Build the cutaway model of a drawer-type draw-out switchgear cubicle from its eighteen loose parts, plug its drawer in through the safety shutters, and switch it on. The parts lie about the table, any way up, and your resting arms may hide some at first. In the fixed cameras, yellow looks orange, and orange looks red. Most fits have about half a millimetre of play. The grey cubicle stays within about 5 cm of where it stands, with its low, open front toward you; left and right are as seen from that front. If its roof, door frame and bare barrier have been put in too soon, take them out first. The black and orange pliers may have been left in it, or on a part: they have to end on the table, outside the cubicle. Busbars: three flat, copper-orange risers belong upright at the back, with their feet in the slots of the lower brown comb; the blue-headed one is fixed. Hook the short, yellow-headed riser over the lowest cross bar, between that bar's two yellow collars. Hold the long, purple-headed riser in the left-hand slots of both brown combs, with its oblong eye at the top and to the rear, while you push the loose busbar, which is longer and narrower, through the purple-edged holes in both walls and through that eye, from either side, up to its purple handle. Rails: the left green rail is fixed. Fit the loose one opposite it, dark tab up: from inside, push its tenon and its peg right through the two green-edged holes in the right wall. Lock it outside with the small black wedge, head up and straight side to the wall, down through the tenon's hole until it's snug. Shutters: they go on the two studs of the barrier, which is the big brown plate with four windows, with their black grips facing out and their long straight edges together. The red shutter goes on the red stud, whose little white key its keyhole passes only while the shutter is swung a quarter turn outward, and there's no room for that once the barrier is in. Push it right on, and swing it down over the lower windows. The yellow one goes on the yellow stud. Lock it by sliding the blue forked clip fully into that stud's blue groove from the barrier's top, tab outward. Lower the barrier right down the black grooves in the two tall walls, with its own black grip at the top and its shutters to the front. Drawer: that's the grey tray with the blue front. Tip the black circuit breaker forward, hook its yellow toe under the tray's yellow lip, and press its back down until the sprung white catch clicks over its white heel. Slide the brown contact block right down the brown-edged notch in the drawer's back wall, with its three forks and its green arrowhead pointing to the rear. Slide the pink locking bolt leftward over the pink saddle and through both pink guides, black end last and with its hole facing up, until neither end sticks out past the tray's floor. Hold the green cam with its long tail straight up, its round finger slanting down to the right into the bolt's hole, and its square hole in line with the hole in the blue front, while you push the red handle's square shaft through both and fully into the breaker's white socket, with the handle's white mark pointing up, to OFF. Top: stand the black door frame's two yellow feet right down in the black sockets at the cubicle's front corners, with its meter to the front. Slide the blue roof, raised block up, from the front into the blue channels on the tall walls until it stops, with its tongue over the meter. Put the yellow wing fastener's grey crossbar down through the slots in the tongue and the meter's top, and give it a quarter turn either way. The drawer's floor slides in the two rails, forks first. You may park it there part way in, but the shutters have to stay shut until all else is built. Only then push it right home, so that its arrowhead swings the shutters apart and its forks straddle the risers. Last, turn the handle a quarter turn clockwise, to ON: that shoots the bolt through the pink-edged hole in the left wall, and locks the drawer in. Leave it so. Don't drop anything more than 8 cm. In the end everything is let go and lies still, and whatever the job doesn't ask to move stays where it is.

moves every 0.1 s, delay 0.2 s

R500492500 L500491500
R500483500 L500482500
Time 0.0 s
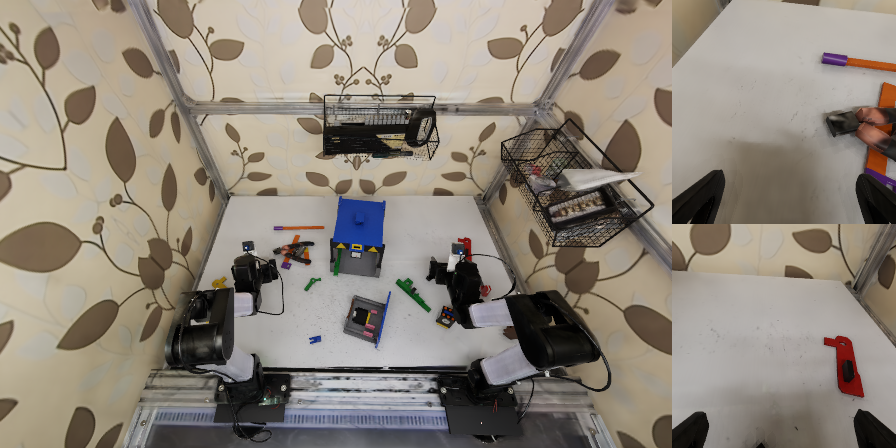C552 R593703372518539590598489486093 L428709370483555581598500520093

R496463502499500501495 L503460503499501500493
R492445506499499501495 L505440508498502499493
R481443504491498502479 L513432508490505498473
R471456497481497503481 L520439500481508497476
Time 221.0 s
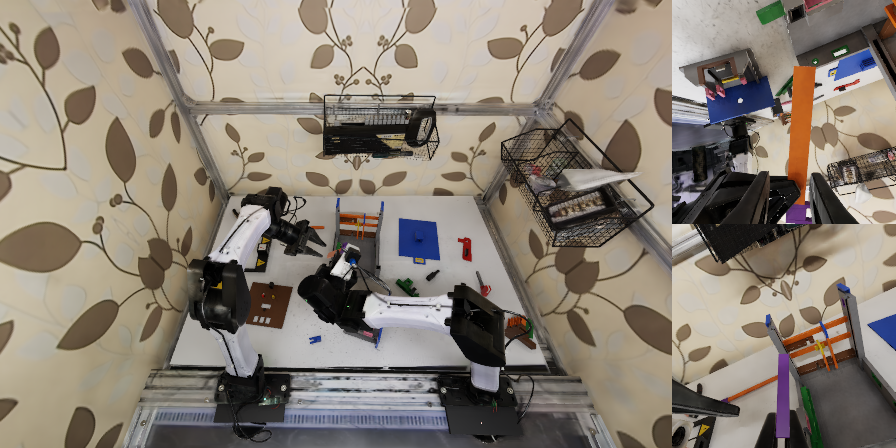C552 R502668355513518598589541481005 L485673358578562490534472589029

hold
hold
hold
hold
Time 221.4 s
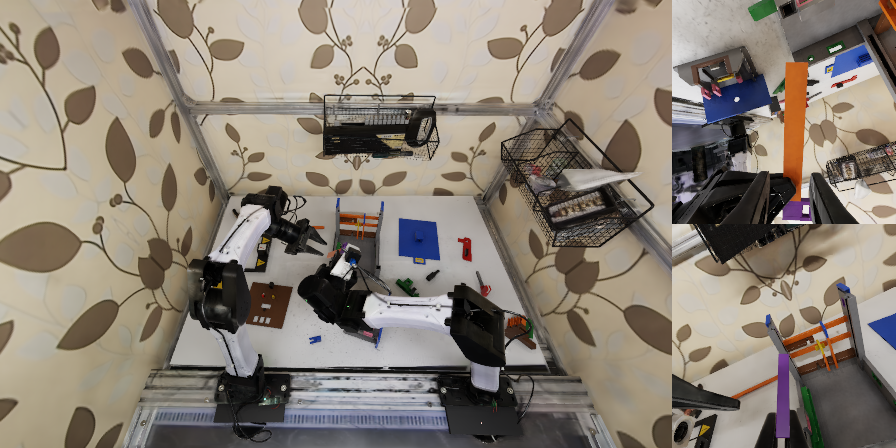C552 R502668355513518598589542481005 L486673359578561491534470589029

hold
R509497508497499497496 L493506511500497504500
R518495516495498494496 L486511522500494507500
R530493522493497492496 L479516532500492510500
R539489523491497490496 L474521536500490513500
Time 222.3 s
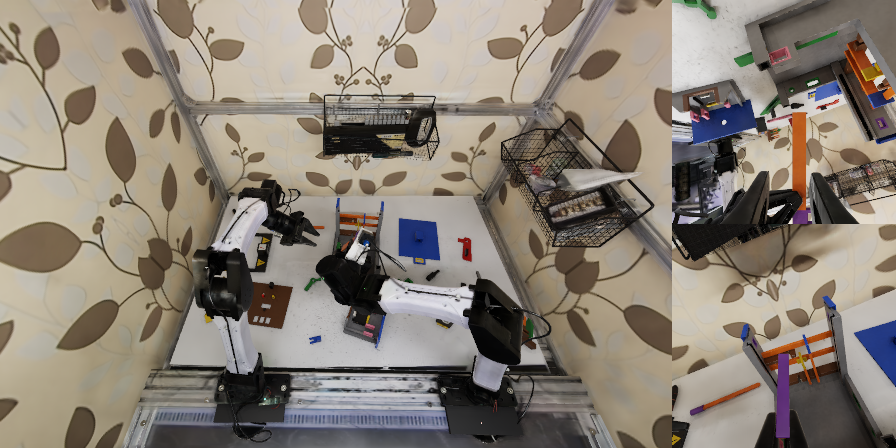C552 R514665366514526595592532477004 L478678372572569499528472592029

R513515519487493485496 L467523534500488515500
R499521521488492487496 L466523534500488515500
R487523524488492488496 L465522532500488515500
R481530526489493489496 L463522532500488515500
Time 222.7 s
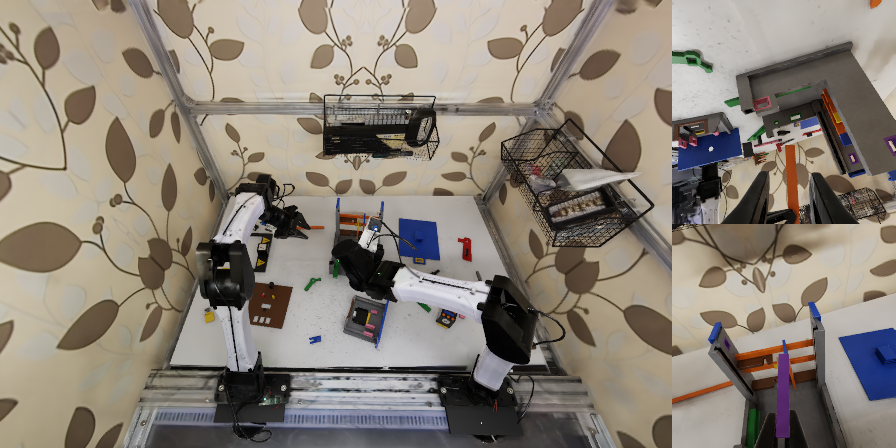C552 R521668373515536592596518478004 L470684382564577507521474594029

R482535526488494489496 L462522531500487515500
R486535525489494490496 L461522530500487515500
R489531524490495491496 L460522529500487515500
R491529523491495493496 L459522529500487515500
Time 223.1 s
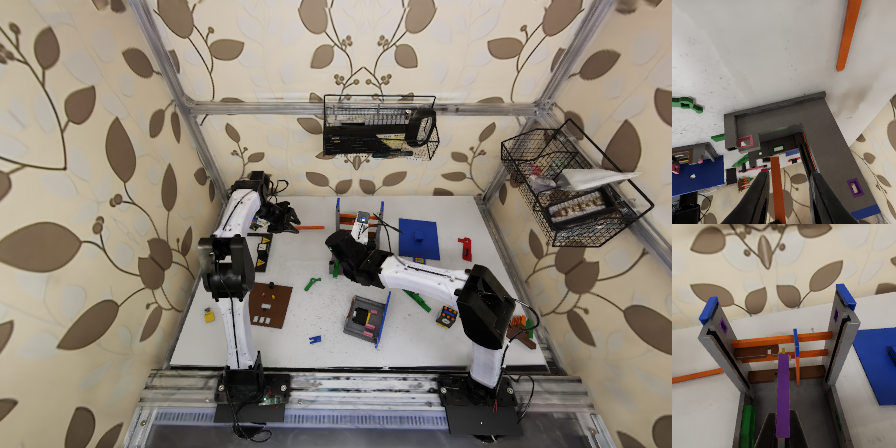C552 R515679382514545588598507481004 L460689392554583514513476596029

R491528522491495493496 L458521528500487515500
R494520520493496495496 L457522527500486515500
R497512518496497496496 L456522525500486514500
R500505517498498497496 L456521524500486514500
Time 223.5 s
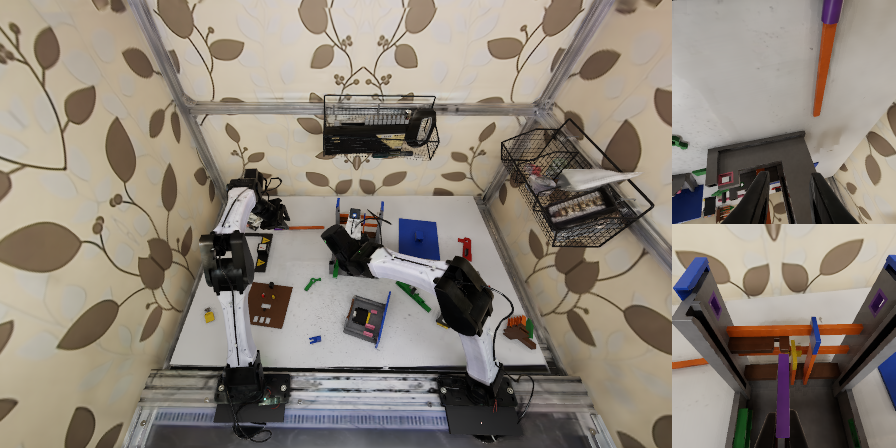C552 R512687389514552585599500484005 L450694400543588520504476597029

R501501516499498498496 L457521523500486514500
R500500515 L461521521500488513500
R501501512 L467519517500489512500
R500502510 L472517514500491510500
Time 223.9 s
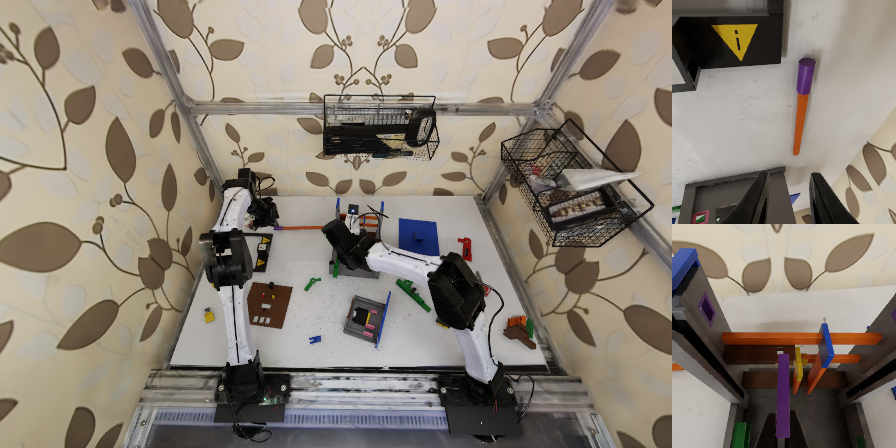C552 R513688394514553584599499484005 L439700407532591525495476597029

R499503508 L478512510500493509500
R499503506 L485511509500495507500
R499502504 L490512507500496506500
R500501503 L494513506500497505500
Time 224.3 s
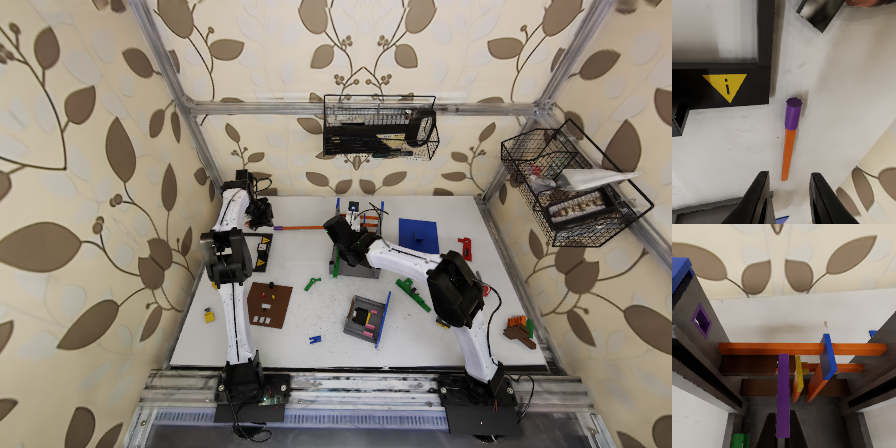C552 R513688396514553584599498485005 L434704410526593526491475596029

R500501503 L495514505500497505500
R500501503 L497516504499498505500
R500501503 L497519503498498504500
R500501502 L498520502497498504500
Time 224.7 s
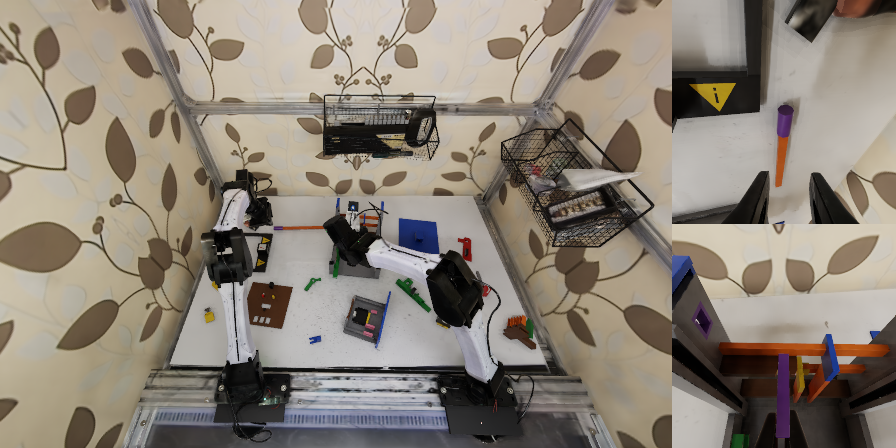C552 R513688396513553584599498486004 L434705412525592529490473596029

L497518501497498504500
L497513500498498504500
L497508500499498504500
L497507500499499504500
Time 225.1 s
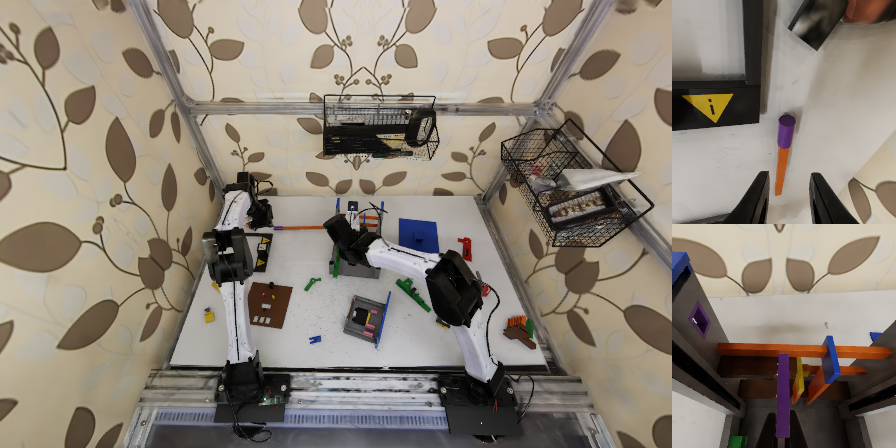C552 R513689397514553583599497486004 L434708412525593527489475596029

L497507499499499504500
L497507498498499504500
L498507498498499504500
L499504499499499503500
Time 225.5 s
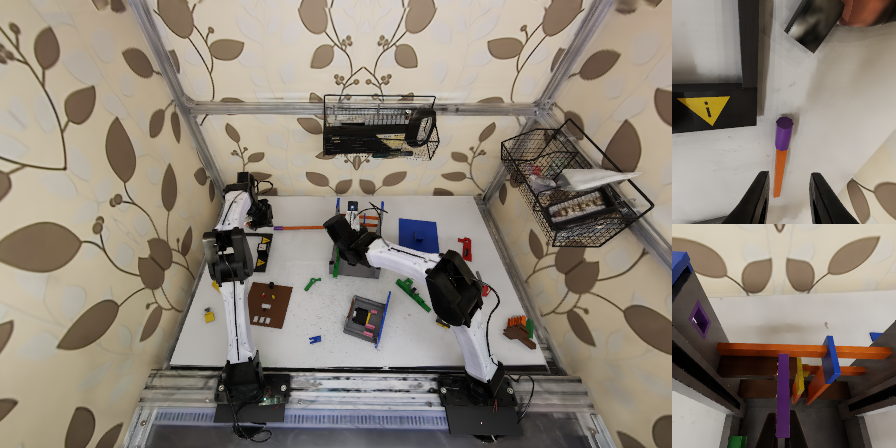C552 R513689397514553583599496486004 L433709412524593528489474596029

L500504499
L499503499
hold
hold
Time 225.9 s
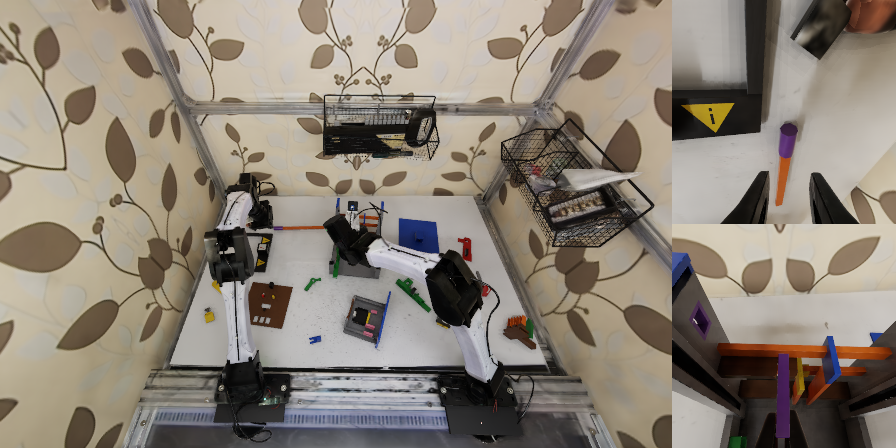C552 R513689397514553584599497486004 L433710412521594527489475596029

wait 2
L502506502
L504513505
L505518507
L506521507
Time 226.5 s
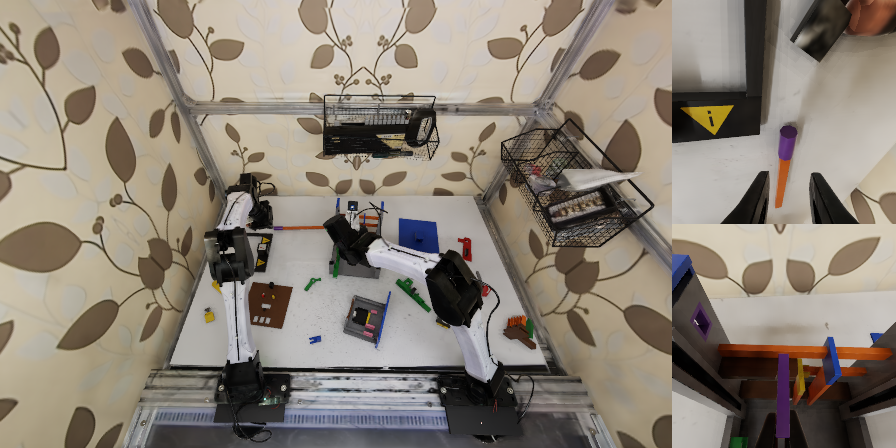C552 R513689397513553584599497486004 L433711412521594528489474596029

L506520506
L505516505
L504513505
L504512504
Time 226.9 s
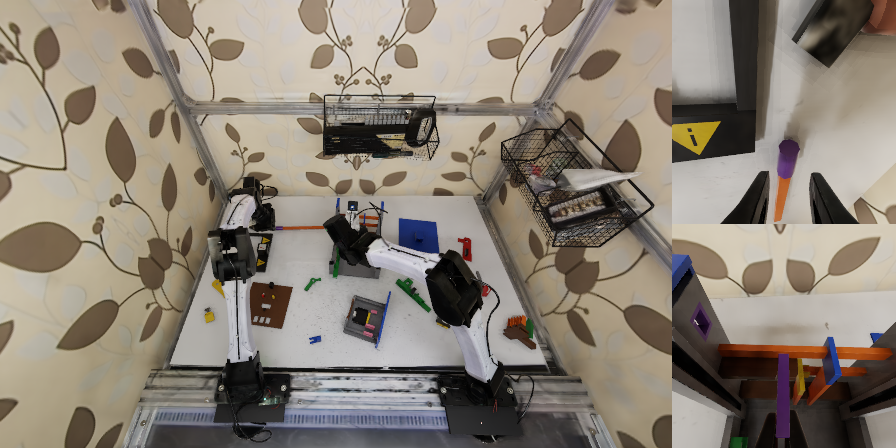C552 R513689397513553584599497486004 L435716414521594527489475596029

L504512504
L504513503
L503511502
L503509502
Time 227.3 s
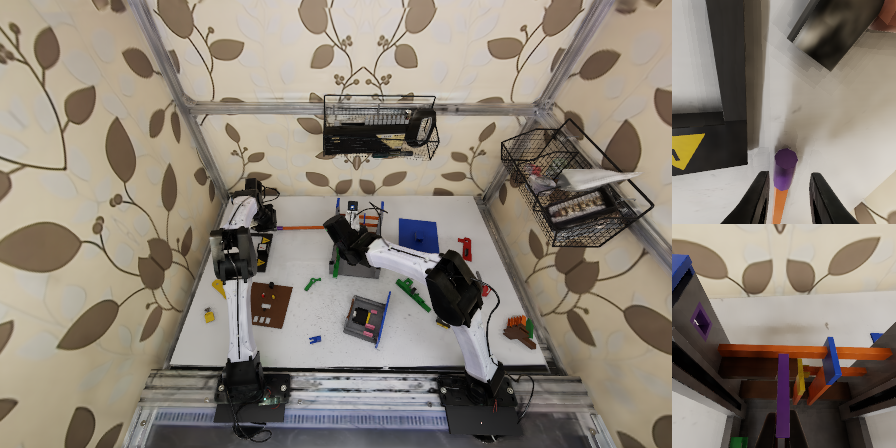C552 R513689397513553584599497486004 L435719415521594527489474596029

L502506502
L502505501
L503505500
L502504500
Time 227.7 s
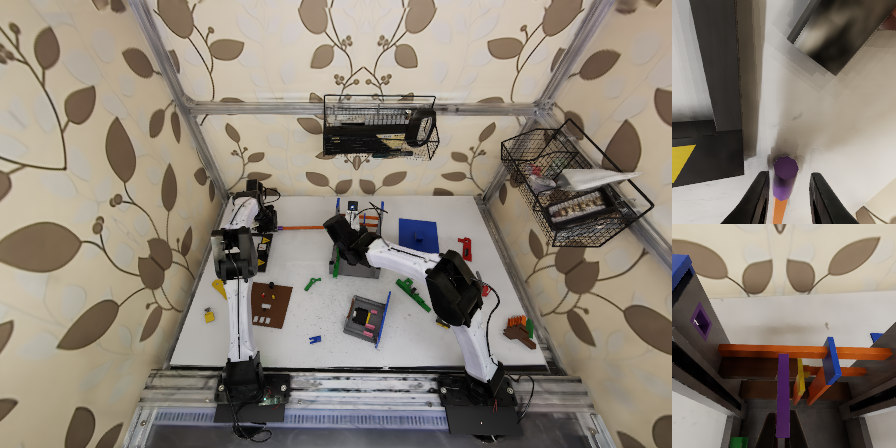C552 R513689397513553584599497486004 L435720416521594528488474596029

L502504500
L502504500
L501503500
hold
hold
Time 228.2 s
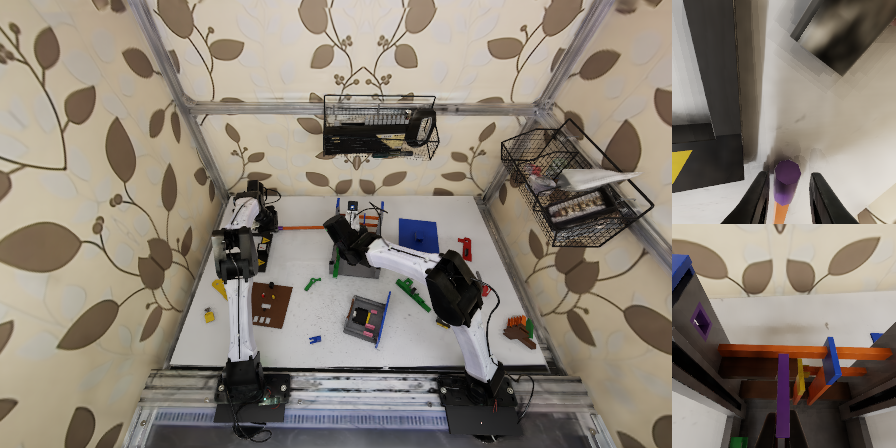C552 R513689397513553584599497486004 L436721416521594527489475596029

hold
L500499501501501500470
L500499501501501500470
L500499501500500500484
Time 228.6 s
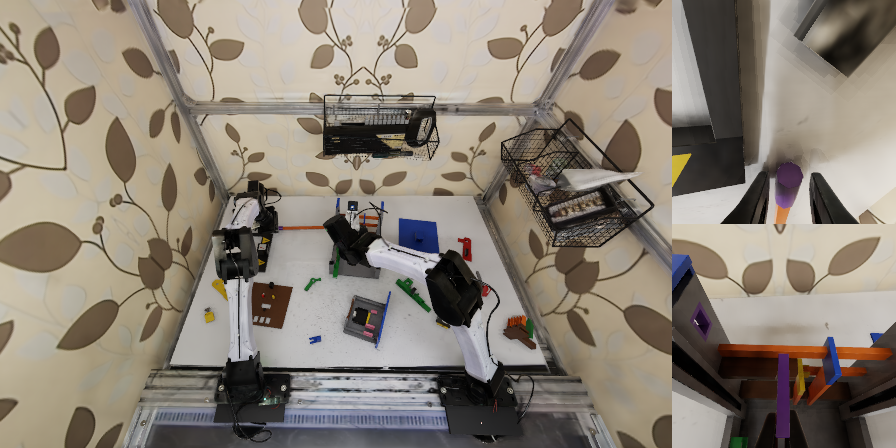C552 R513689397513553584599497486004 L436721416521594527489475596017

L500499500500500500484
L500499500500500500484
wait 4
L500493500
L500487500
L500476501
L500467500501500499490
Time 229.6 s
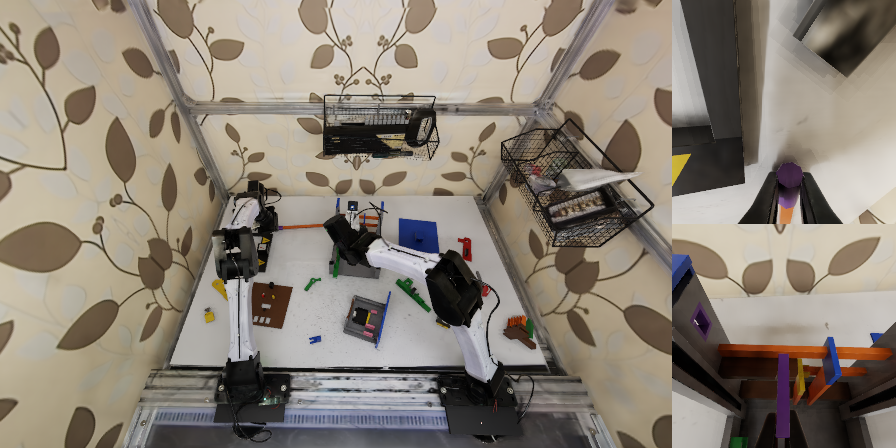C552 R513689397513553584599497486004 L436720416521594527489475596016

L499472510508500498490
L497482518514500497490
L496485526521501496490
L497476534528502496490
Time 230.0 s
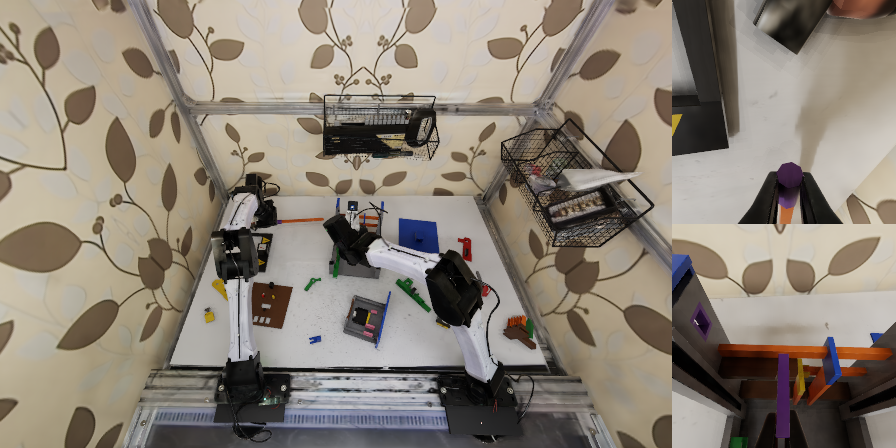C552 R513689397513553584599497486004 L436717418521593530489471595016

L496460540534502496490
L495449544538502497490
L495444541539503497490
L496444536539503497490
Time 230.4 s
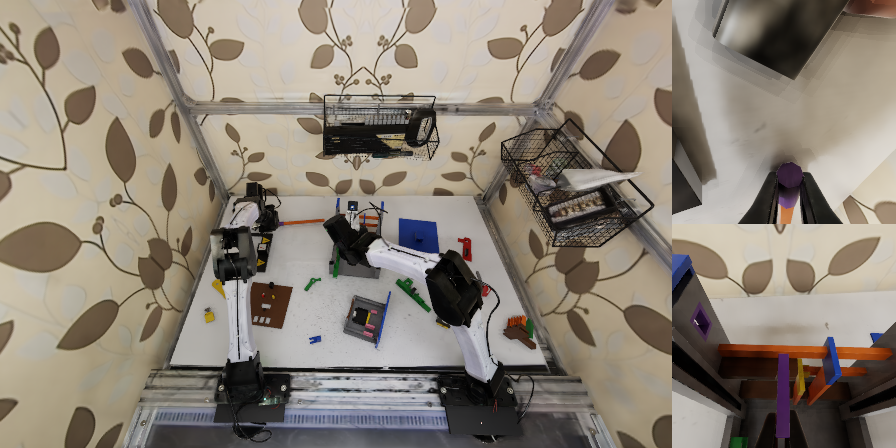C552 R513689397513553584599497486004 L436721423524586545489456589016

L497442529539504498490
L497439524539504498490
L498433518540505499490
L498428514541505500490
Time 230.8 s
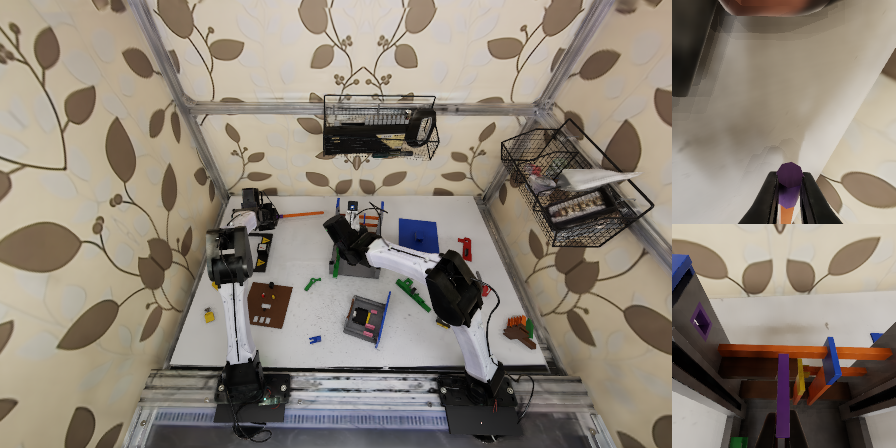C552 R513689397513553584599497486004 L435718428527571565489435575016

L499424507542506500490
L500422502542506501490
L502420494542506502490
L503419488542507503490
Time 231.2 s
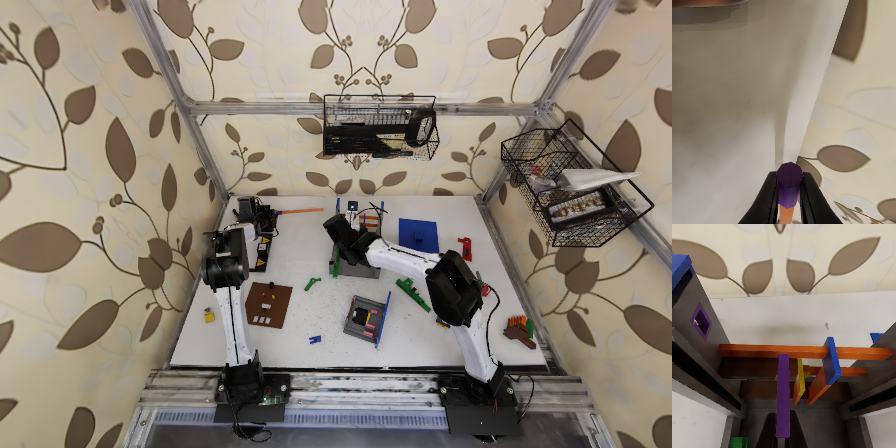C552 R513689397513553584599497486004 L435713427530552580491418556016

L502426492534506503490
L503425486534506503490
L504425478535506504490
L510431473532506504490
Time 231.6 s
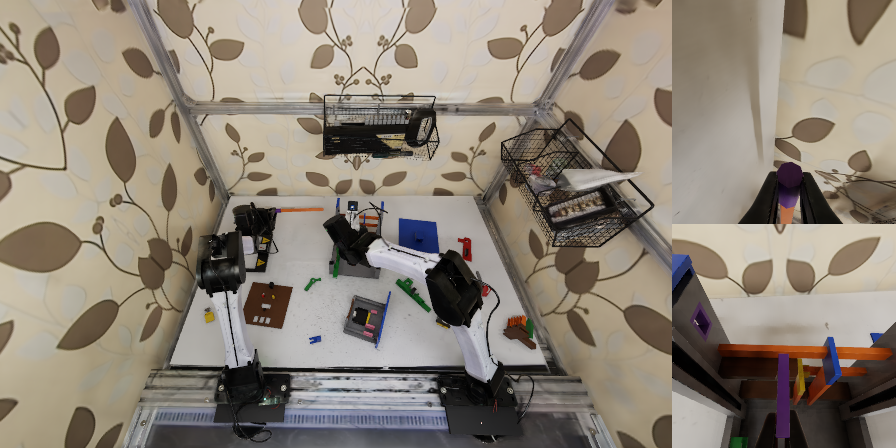C552 R513689397513553584599497486004 L435704424532532589493407535016

L512436478529505504490
L513440484526504504490
L512446486522504503490
L510452488519503503490
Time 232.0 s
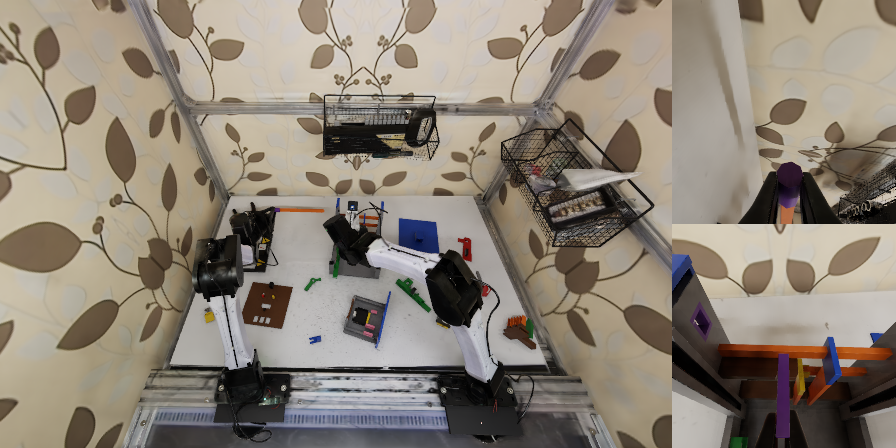C552 R513689397513553584599497486004 L437697418534516593496402519016

L512457491516503502490
L513461492513503502490
L513464493512502502490
L512466493511502501490
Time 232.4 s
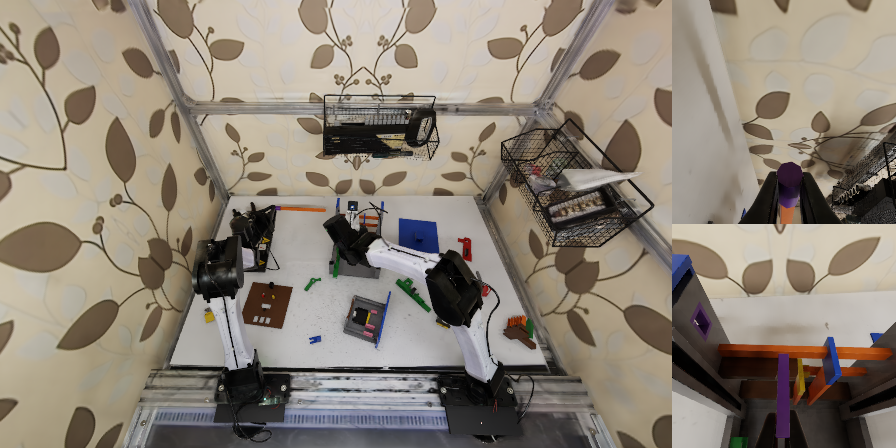C552 R513689397513553584599497486004 L439694416535510593497401512016

L511467494511501501490
L507468494510500501490
L504468494510500501490
L501468495510500501490
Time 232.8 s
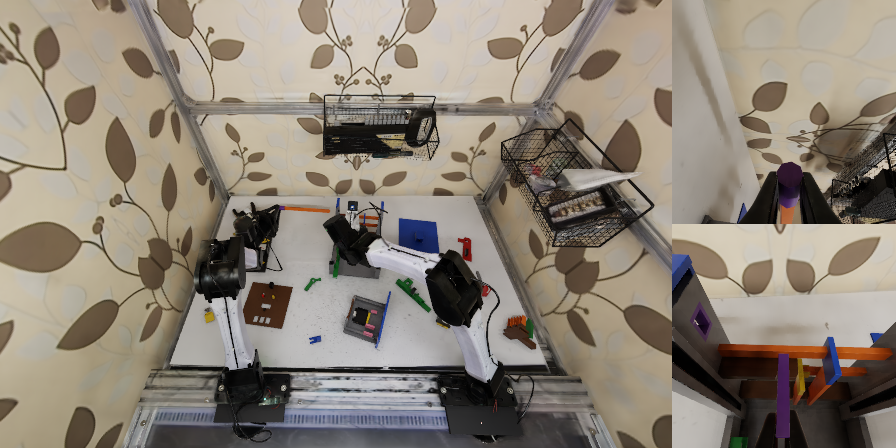C552 R513689397513553584599497486004 L443693416537510592497401511016

L500468495510500501490
L500468495510500501490
L500468495510500501490
L500470496509500501490
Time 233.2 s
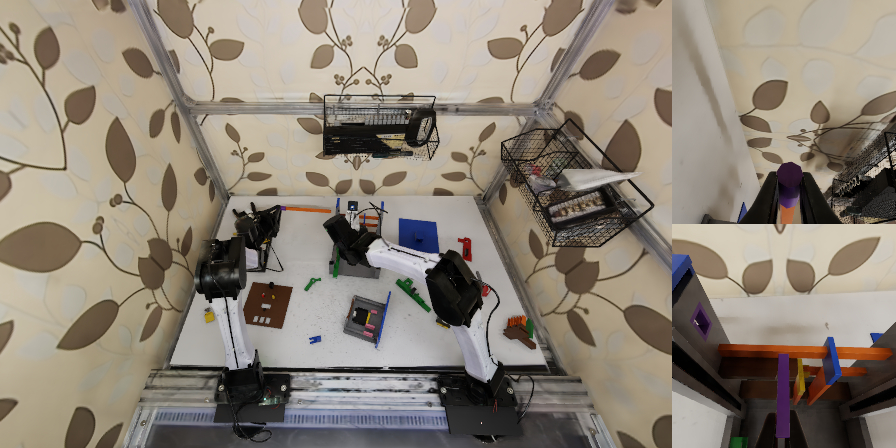C552 R513689397513553584599497486004 L443693415537509592497401511016

L500480498507500501490
L500492499503500501490
L500502499
L500505500
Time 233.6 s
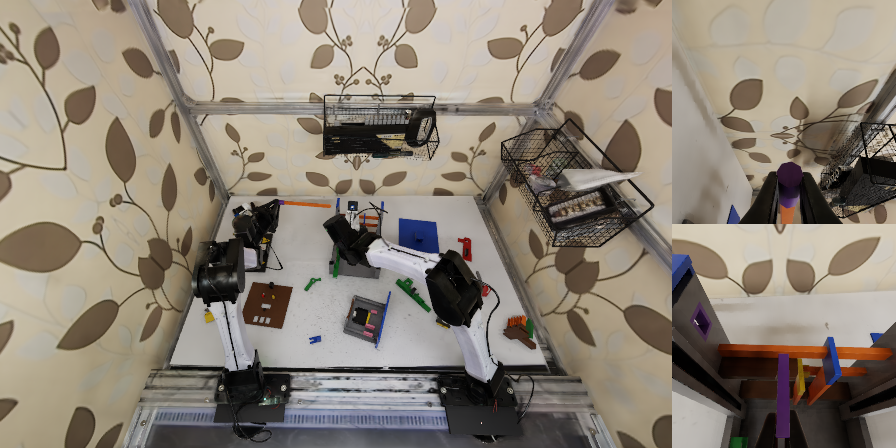C552 R513689397513553584599497486004 L444684415537501593499400501016

L500505500
L499504500
L500503500
L500503500
